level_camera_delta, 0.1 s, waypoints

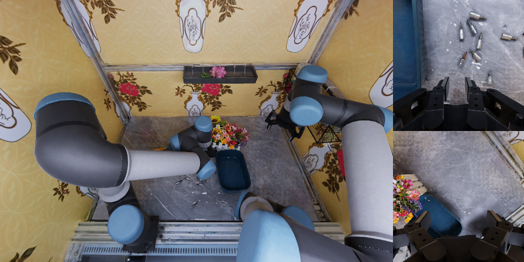R 350 562 446, 1 100 -1, 74 -1 -67, 85. L 29 790 465, 3 100 1, -100 3 -9, 26. Camera 880, -1 77 64, 100 2 0

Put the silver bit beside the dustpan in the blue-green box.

L423513525499497503501
